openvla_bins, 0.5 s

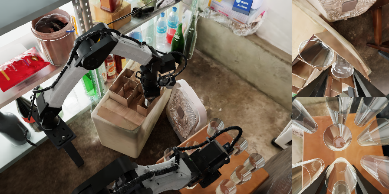R 208 239 798, 45 23 86, 52 71 -47, 50. L 16 -10 1082, -2 56 83, 23 81 -54, 56. Camera 960, 0 -56 -83

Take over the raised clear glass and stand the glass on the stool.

129 125 123 129 128 128 183 129 124 122 128 129 129 0
